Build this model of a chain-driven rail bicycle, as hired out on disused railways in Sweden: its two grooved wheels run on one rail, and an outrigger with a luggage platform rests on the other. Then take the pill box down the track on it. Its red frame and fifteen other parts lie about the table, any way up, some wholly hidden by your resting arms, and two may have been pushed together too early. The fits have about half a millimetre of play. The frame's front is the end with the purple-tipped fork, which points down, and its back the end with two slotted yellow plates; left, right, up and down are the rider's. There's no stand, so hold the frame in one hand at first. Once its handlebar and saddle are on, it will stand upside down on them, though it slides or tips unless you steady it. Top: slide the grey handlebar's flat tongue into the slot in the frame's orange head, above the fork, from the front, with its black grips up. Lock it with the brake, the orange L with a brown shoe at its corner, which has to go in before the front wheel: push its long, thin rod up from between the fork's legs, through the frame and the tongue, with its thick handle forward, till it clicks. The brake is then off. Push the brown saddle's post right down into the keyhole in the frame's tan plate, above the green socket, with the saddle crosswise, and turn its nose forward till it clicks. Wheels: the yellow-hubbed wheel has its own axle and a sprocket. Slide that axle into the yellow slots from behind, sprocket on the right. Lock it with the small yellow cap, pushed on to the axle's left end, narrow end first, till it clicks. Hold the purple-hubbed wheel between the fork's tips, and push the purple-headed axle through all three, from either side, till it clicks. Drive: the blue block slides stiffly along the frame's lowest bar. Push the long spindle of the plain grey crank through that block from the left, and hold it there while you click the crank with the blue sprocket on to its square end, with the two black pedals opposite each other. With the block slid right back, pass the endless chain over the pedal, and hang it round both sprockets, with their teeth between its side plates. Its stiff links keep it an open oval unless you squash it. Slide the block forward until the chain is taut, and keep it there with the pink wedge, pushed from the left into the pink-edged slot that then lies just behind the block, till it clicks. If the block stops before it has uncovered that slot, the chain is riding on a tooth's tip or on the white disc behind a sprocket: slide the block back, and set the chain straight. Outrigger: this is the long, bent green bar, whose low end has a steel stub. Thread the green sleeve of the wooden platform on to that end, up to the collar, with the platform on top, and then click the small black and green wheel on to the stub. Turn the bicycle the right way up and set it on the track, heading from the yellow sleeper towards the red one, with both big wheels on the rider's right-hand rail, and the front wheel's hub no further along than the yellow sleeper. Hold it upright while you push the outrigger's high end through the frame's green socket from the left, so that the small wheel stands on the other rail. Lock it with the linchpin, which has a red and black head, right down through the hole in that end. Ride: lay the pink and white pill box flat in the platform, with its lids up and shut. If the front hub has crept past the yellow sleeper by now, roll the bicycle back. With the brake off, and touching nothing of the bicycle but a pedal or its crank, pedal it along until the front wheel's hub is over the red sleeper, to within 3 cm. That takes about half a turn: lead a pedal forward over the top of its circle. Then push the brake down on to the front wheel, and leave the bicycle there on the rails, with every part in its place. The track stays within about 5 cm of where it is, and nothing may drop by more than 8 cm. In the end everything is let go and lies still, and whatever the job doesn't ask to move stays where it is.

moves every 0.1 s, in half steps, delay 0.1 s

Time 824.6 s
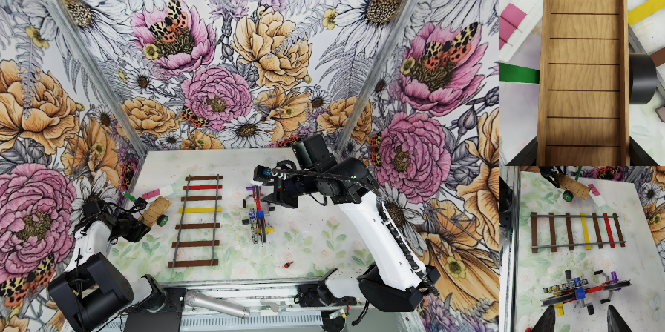C550 R517626329431569522509478597044 L397700332518588545590504457066

L509534415488480445490
L541514450497494455490
L557502475500502461490
L562498486501504465490
